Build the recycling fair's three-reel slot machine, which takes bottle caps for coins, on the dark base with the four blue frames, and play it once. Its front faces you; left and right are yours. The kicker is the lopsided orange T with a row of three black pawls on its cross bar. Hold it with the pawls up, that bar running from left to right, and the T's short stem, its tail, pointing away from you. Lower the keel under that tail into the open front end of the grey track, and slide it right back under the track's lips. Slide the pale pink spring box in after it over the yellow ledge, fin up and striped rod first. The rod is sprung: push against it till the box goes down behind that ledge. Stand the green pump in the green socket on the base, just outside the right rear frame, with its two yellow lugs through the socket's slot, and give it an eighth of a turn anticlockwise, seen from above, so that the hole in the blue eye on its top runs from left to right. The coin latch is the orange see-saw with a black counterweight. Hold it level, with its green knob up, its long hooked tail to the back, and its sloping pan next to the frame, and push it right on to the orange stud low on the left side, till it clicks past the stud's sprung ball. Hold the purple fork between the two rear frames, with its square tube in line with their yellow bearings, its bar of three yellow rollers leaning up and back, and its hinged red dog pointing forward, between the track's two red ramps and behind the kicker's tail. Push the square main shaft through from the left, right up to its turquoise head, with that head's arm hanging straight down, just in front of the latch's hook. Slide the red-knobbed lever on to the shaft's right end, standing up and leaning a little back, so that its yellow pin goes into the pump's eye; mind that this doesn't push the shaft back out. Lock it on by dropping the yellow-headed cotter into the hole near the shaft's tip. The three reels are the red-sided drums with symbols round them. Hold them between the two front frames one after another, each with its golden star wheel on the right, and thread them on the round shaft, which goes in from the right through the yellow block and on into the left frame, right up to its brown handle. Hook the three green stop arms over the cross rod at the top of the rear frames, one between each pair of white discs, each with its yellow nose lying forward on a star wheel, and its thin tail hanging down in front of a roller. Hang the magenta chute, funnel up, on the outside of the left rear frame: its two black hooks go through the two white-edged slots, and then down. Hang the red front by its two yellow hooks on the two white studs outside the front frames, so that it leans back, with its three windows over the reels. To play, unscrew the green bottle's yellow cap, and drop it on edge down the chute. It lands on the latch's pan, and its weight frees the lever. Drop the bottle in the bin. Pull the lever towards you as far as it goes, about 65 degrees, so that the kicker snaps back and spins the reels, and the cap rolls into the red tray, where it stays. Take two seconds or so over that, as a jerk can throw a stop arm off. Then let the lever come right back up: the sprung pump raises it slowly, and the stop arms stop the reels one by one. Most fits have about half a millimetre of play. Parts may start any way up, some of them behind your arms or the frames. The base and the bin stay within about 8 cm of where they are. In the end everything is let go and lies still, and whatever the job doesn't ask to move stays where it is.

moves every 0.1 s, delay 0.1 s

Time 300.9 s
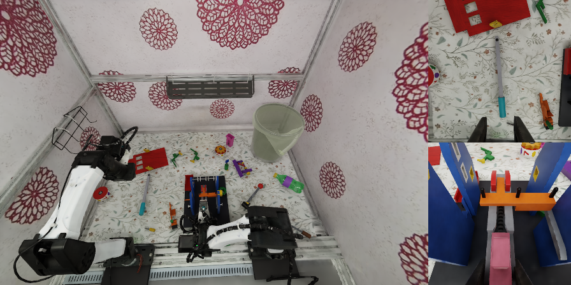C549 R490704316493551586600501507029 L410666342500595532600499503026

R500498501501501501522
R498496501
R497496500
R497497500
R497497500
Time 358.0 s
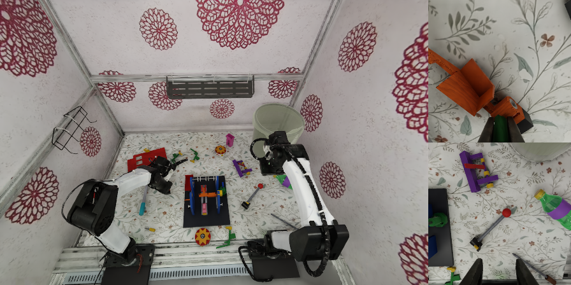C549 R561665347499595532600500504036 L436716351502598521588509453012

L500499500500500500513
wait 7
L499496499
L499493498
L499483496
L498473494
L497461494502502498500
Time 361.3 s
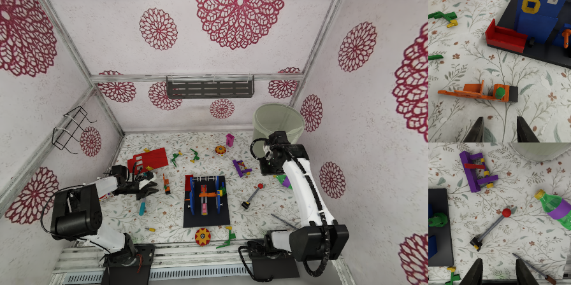C549 R561665347499595532600500504036 L428706347574560530535502406032

L502496502509510489500
L502494502507507490500
L503492500505505492500
L504490500503503493500
L503490501502501494500
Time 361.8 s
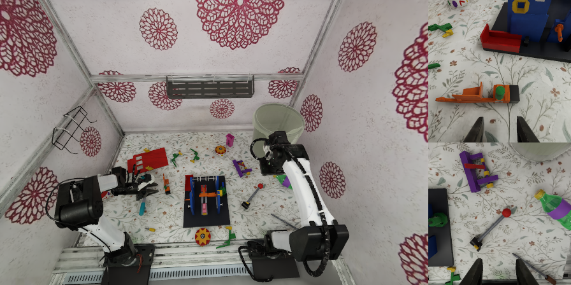C549 R561665347499595532600500504036 L428708347579554528528507404032

L503491501501501494500
L503492500500500495500
L502494500500500495500
L501496500500500497500
L500498500
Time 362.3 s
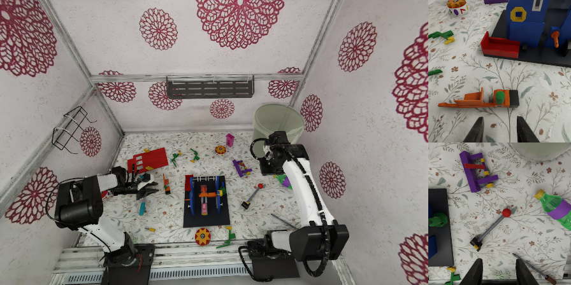C549 R561665347499595532600500504036 L428706347582550528528508404032

hold
hold
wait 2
L504505502
L509509503
L515514505500500500500
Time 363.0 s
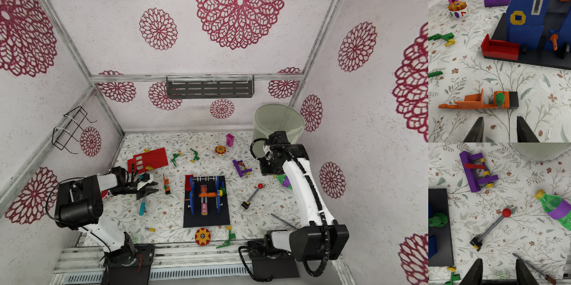C549 R561665347499595532600500504036 L428705348582549528528508404032

L518518504
L517519503
L510513504
L508510505
L508509504501499500500
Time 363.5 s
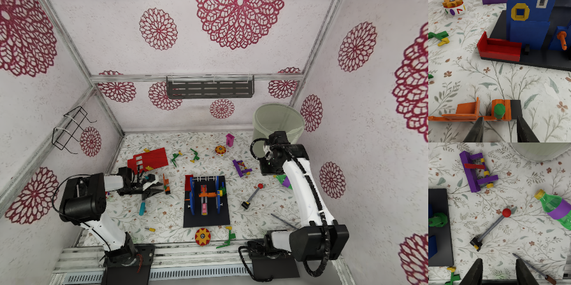C549 R561665347499595532600500504036 L433710349583549527527507404032

L510510502
L510511500
L510509501
L510509501
L508508501
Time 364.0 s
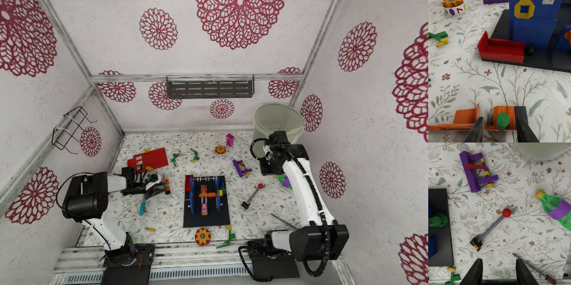C549 R561665347499595532600500504036 L436713351583548528527508404032

L506507500
L503506499
L503505498
L502505498
L502505497
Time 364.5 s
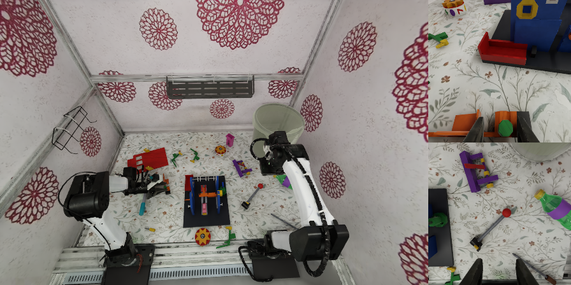C549 R561665347499595532600500504036 L437713352583548528528508404032

L502505498
L501504499
L500503500
L499502501
L498502501
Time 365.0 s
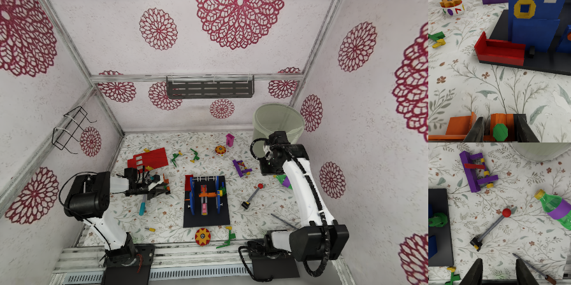C549 R561665347499595532600500504036 L438714351583548528528508404032

L498502500
hold
hold
L500500500500500500468
L500500500500500500468
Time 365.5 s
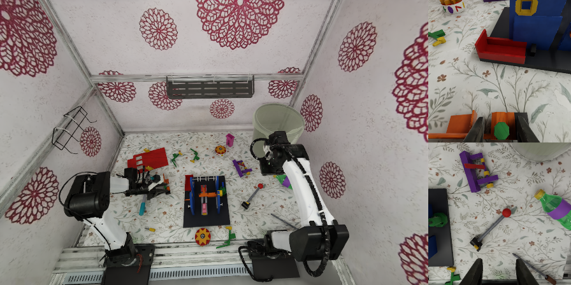C549 R561665347499595532600500504036 L438714351583549528528508404023

L500500500500500500488
L500501499499500500490
L500501499499500500490
L500501499499500500490
L500499499
L500497499
L500489499
L500480498
L500468499
L500458502
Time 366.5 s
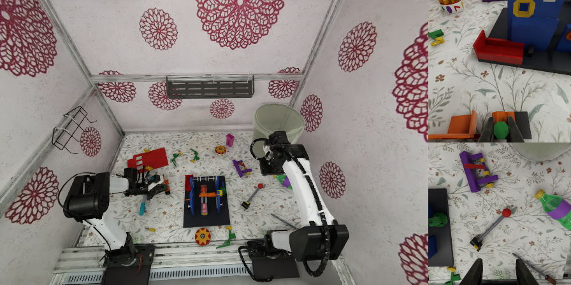C549 R561665347499595532600500504036 L438713350583549527528506404011

L500464505
L500475505
L500487502
L500490503
L500489505
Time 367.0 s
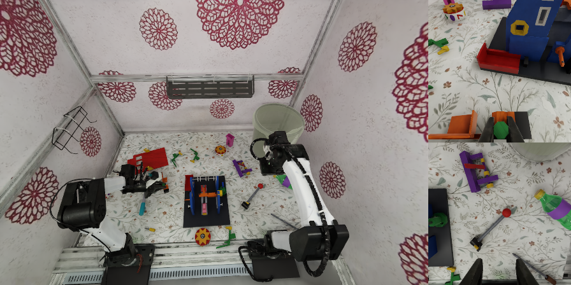C549 R561665347499595532600500504036 L438706349582550526528505404011

L501489506503500500490
L500490506504500500490
L500491505503500500490
L500494503
L501497501
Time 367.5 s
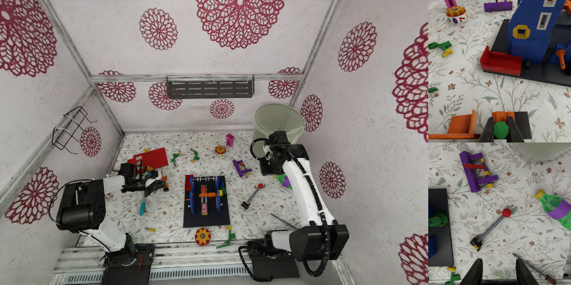C549 R561665347499595532600500504036 L438704351582550528528507404011

hold
hold
hold
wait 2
L509500491500503499490
L517499482499506499490
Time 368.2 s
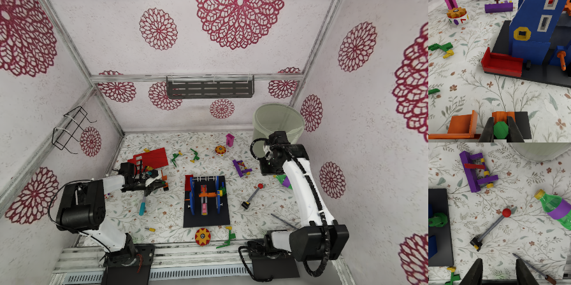C549 R561665347499595532600500504036 L438703351582550528528508404011

L526498472498509499490
L530499465496511499490
L531501462495511499490
L520503472495507499490
L517503474495506499490
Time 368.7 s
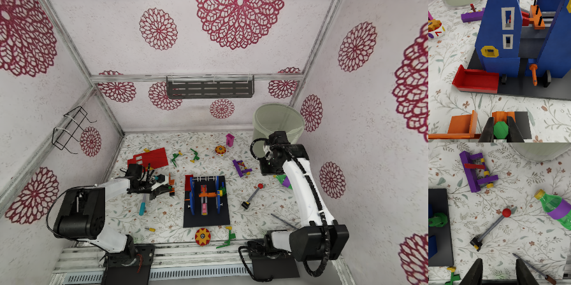C549 R561665347499595532600500504036 L449701342585550516514508401011

L516503477495505499490
L517502476496505499490
L516503478496505499490
L512504484497504499490
L509504489498503499490
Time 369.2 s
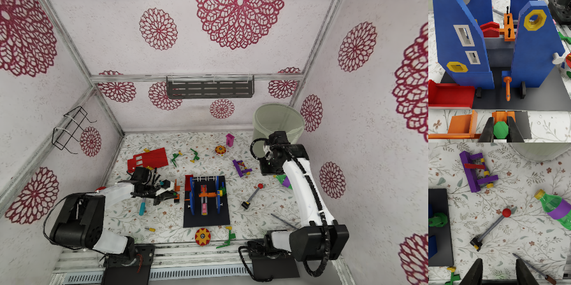C549 R561665347499595532600500504036 L457700333587550507506504400011

L506508493
L504510496
L504512498
L504513499
L504515499
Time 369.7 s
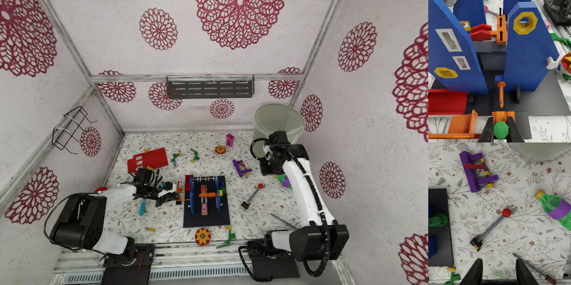C549 R561665347499595532600500504036 L459701332587549505504504400011

L503516499
L502514499
L500511499
L499509499
L499509498
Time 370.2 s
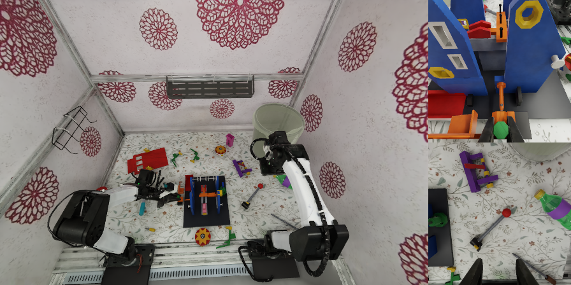C549 R561665347499595532600500504036 L460703332587548505504504400011

L499509498
L499509498
L499507498
L499504499
L499502500
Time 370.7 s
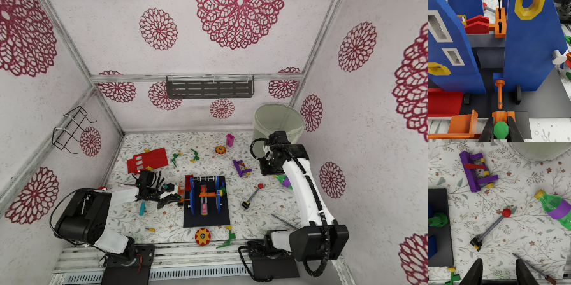C549 R561665347499595532600500504036 L460705331587549505504503400011

hold
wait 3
L501501500499500501490
L502502500
L502502501498499501490
L502501502
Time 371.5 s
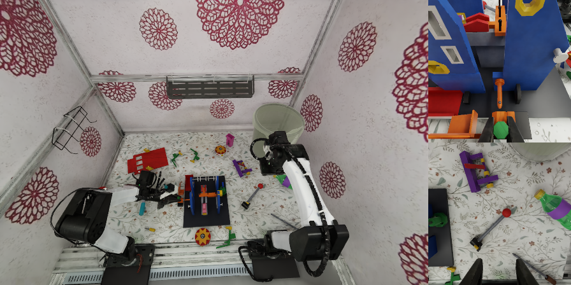C549 R561665347499595532600500504036 L460706331587549505504502400012

L502500502
L501500502
hold
hold
hold
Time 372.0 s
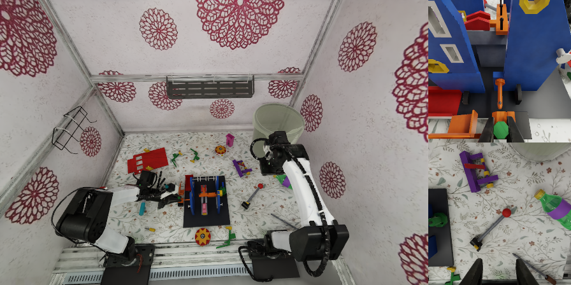C549 R561665347499595532600500504036 L460706331587549505505501400011

L501499501
L502499501
L502499501
L501499502
hold
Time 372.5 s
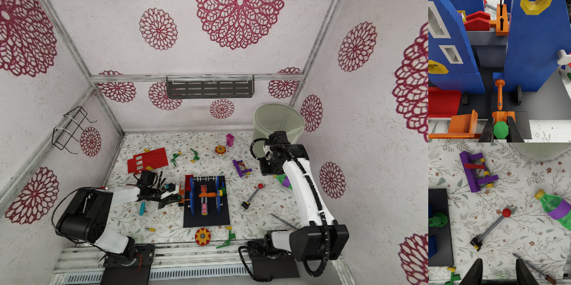C549 R561665347499595532600500504036 L461706332587550505505501400011

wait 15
L501500499
L502499499
L503499500
L505499499
L507499499
L509499499
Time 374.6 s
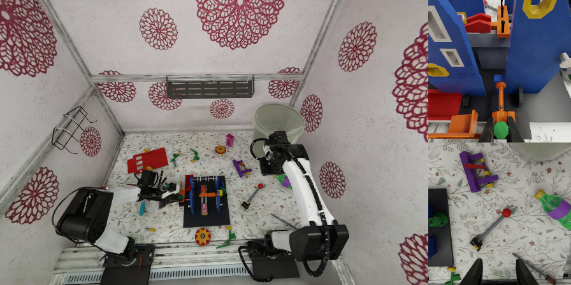C549 R561665347499595532600500504036 L462706332587550504505501400011

L509499499500500499490
L509498500
L508498500
L509498500
L510498500
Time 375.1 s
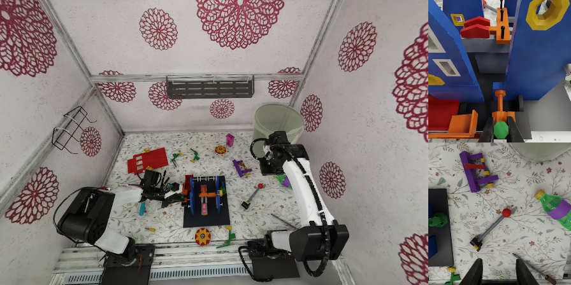C549 R561665347499595532600500504036 L465706332586550504505500400011

L509498500502500498490
L509497500502500497490
L510497500502500497490
L510497500502501497490
L510496500503501497490
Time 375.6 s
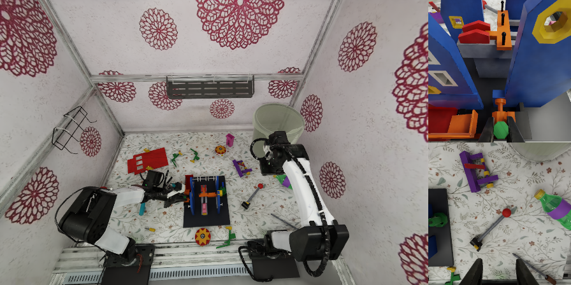C549 R561665347499595532600500504036 L468706332586551504505499400011

L510495500503501497490
L509495500503501497490
L509493500503502495490
L508491500504503494490
L507491500504503495490
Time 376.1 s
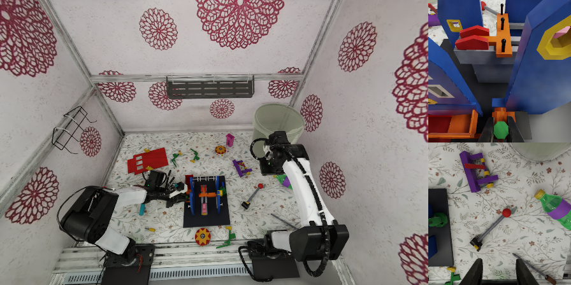C549 R561665347499595532600500504036 L470706332586551504505499400011

L507491500504503495490
L500500500500500500490
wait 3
L499499501501500498490
L497498501501499497490
L498499501501500497490
L499499500501500497490
hold
L499498500
L499498500
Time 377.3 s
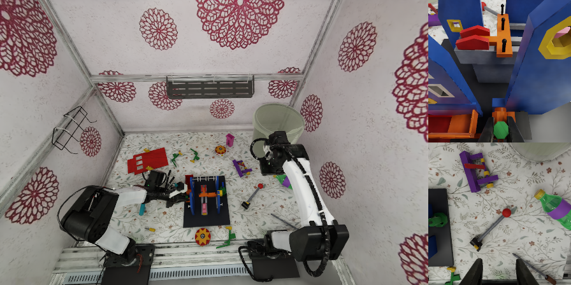C549 R561665347499595532600500504036 L470706332586550504505499400011

hold
hold
hold
L500499500500500499515
L500499500500500500515
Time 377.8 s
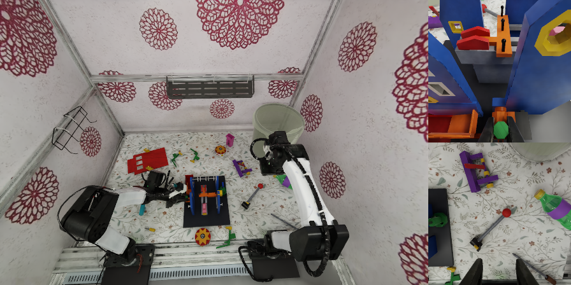C549 R561665347499595532600500504036 L470706332587549504505500400012

L500499500500500500513
L500501497
L500501496
L500501496
L500501496
L500501496
L500501497
L500500497
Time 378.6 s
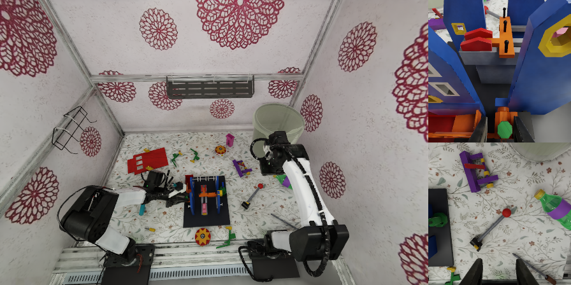C549 R561665347499595532600500504036 L470705333587548505506501400025

hold
hold
hold
hold
hold
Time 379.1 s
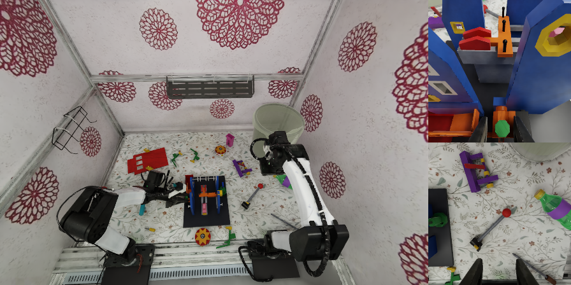C549 R561665347499595532600500504036 L469705332587549505506500400025

hold
R502507493501498501500 L497498500
R505515486501497501500 L495496500
R505529484501494502500 L490493499
R504535489502492503500 L486489500
R501538497502490503500 L484488501
R498537510503489503505 L483484501
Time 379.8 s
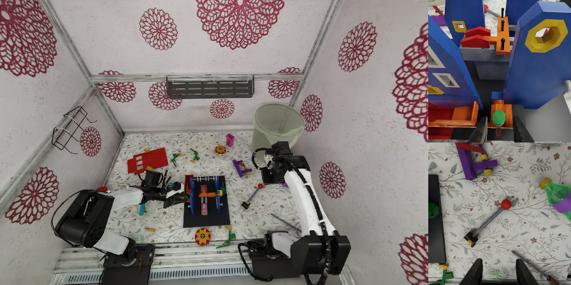C549 R563675340497595530600501507036 L466704331587549505507498400025

R495535521505489504505 L481481501
R494534527506489504500 L479479501
R492535533505490504500 L480482500499497501500
R491534537505490504500 L482485499496493503500
R490531539505491504500 L484487500494490504500
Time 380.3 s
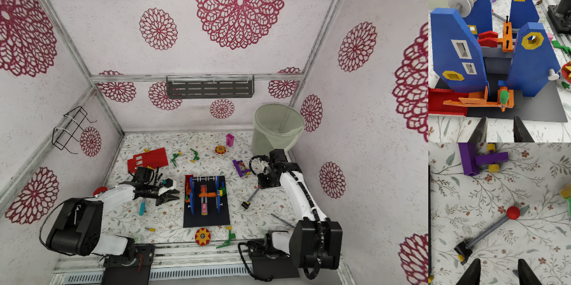C549 R561692346490595529598505518040 L458696332587549509511499401025

R489528541505491503500 L483489503493487506500
R488525542505492503500 L481493506491484508500
R487523543505492503500 L480494508491483509500
R487517546505493503500 L478494509491482509500
R486512551506493503500 L477493510491481510500
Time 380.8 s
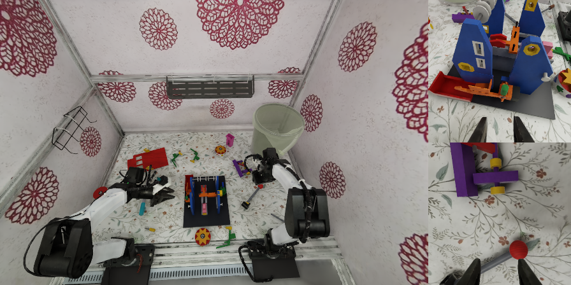C549 R558705359486595527597507525040 L453691332582554518526492404025

R487508549507494503500 L478492511492482510500
R490504534505495503500 L475490512491480510500
R493500519504497503500 L472489513490477511500
R495496510503497502500 L469488512489475512500
R495496507503498502500 L468487512489474512500
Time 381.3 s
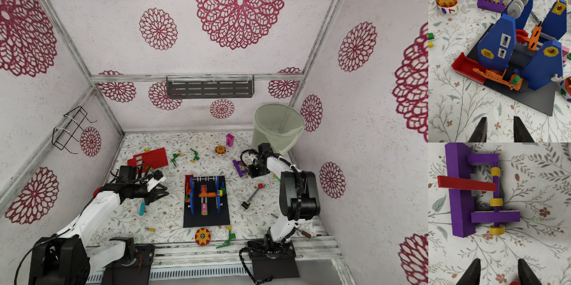C549 R556708369484594530596507529040 L446687334573562528545487412025

R495497506502498502500 L467487511488473513500
R495497506502498502500 L466488511488473513500
R496497505501498502500 L465487510488472513500
R497498504 L464487510488472513500
R499500502 L463487510488472513500
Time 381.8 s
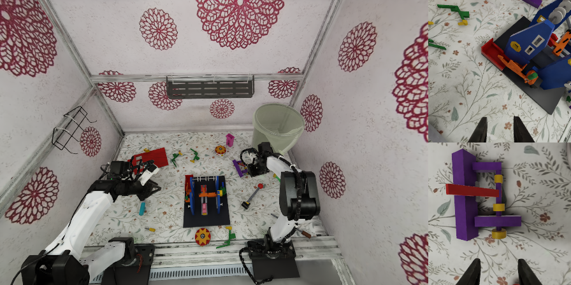C549 R555707371482593532595508530040 L436680337554575539572483433025

R500502499 L463486509488472513500
R500502499 L462487509488472513500
L462489508488471513500
L462489508488471513500
L461488507488471514500
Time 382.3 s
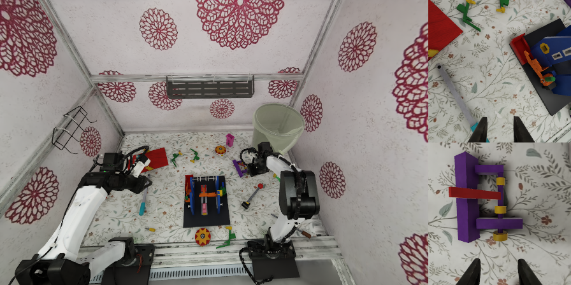C549 R554707371481593531595509531040 L426673339533585541590484460025

L463488507489473513500
L465489506490476512500
L469492504491479511500
L475495503494484510500
L478496502495486509500
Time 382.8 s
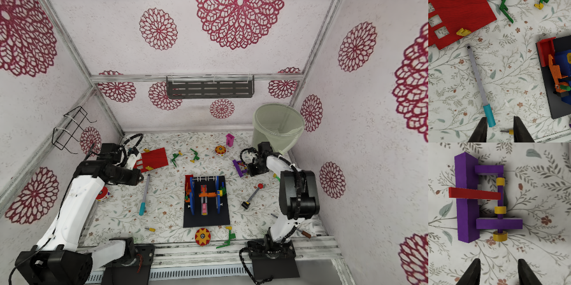C549 R554707371481593531595509531040 L418669340517591538598489483025

L479495503496488508500
L480493505496489508500
L480493506497489508500
L480494505497489508500
L480494505496489508500
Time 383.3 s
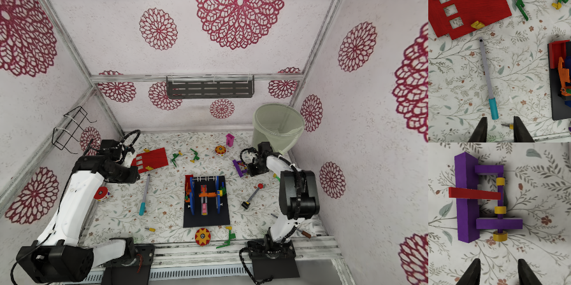C549 R554707371481593531595509531040 L415667340509594534600492494025

L482495505497491508500
L485496505498493507500
L487498503499495506500
L488498504500496506500
L489497505500496505500
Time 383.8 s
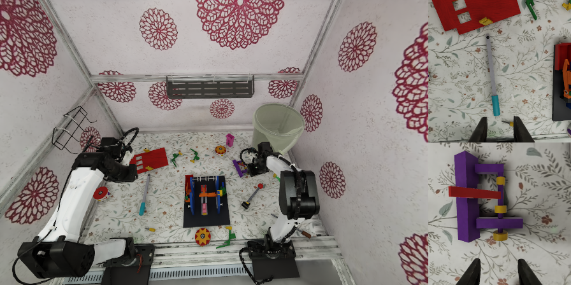C549 R554707371481593531595509531040 L413666340506595531600494500025

L489497505501497505500
L490498504500497505500
L493499503500498503500
L496499502
hold
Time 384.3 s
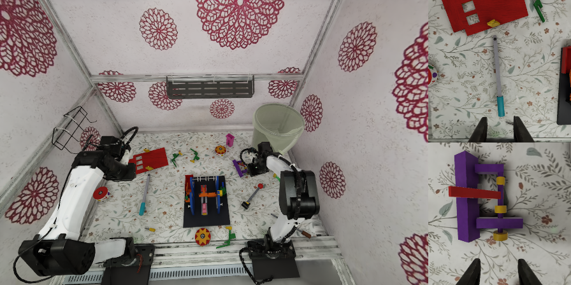C549 R554707371481593531595509531040 L410666341501595531600498503025

hold
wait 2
R500505502
R499510503
R498516506
R497518509
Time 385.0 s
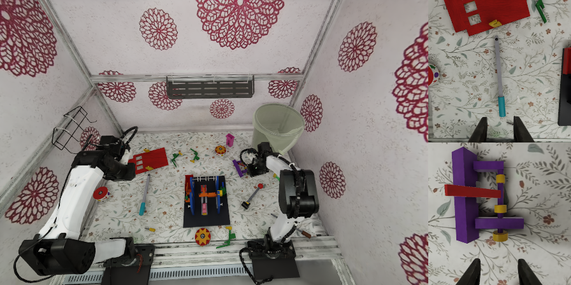C549 R554709371481594530595509531040 L410666341500595531600499503025

R497518509
R497513507
R498511505
R498510504
R498512503
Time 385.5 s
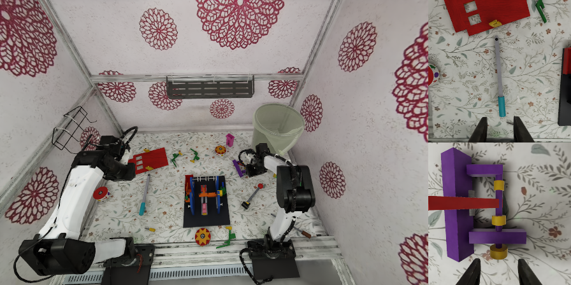C549 R554714374481593530595509531040 L410666341500595531600499503025

R498514501
R498514501
R498513500
R499512499
R499510498
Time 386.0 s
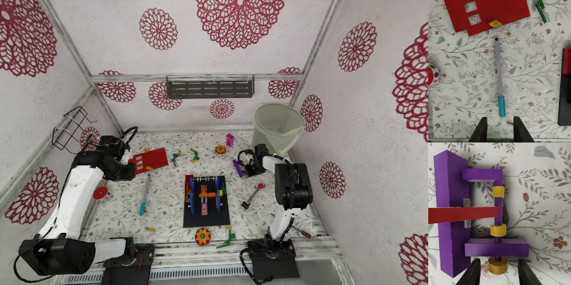C549 R553717376481593531595509531040 L410666341500595531600499503025

R500508497
R500507496
R500506496
R500506496
R500506496
R500505496
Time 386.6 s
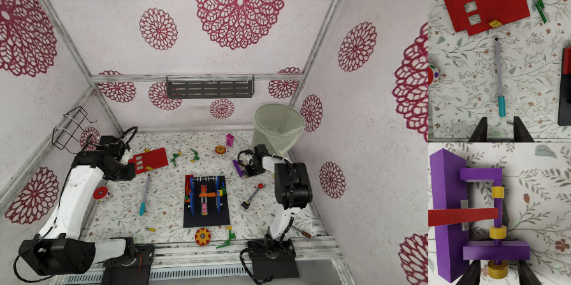C549 R553718375481593531595509531040 L410666341500595531600499503025

R500503498
hold
hold
hold
R500500499500500500460
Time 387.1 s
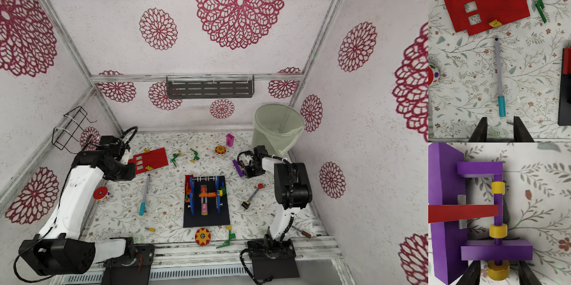C549 R553719375481593531595509531040 L410666341500595531600499503025

R500500499500499500460
R500500499500500500481
R500500499500500500480
R500500499500500500480
R500498499
R500496499
R500487499
R500479499
R500467499
R500456501
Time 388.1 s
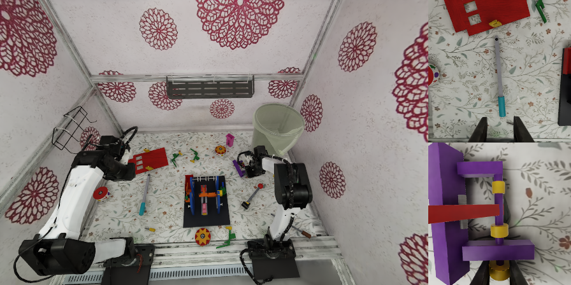C549 R553718374482594530595509531021 L410666341500595531600499503025

R499459505503499500490
R499468506504499500490
R500480503
R500486503
R500485505503500500490
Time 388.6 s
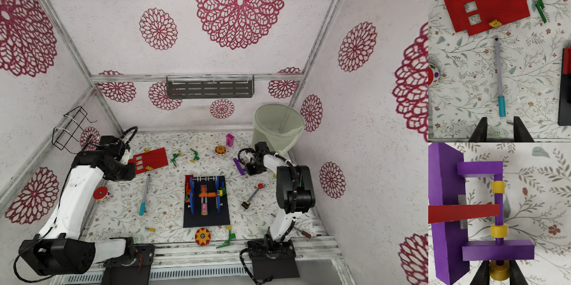C549 R553712373482594528595509530021 L410666341500595531600499503025

R499485507504500500490
R500485508504500500490
R499487507504500500490
R500492505
R500498501
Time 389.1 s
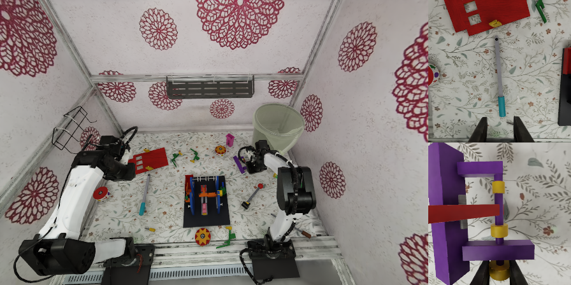C549 R553708375482593531595508531021 L410666341500595531600499503025

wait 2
R497500502502498499490
R494500503504495498490
R487498507508490494490
R482496511513486491490
R478495514516483489490
